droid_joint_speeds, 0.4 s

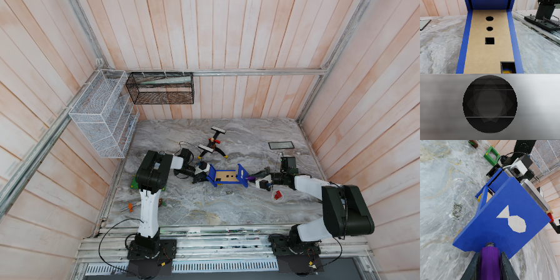R joints 1 85 33 -5 -62 -99, 273 -149 93, 23 89 -38, 76 8 65, 23. L joints -16 126 67 -20 71 78, 319 47 20, -21 -93 -32, -98 21 1, 20. Camera -117 59 880, 63 -1 -78, -2 -100 0

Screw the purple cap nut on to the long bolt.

[0.03, -0.09, -0.07, 0.10, 0.09, -0.01, 0.91, 0.00, 0.00, 0.00, 0.00, 0.00, 0.00, 0.93]
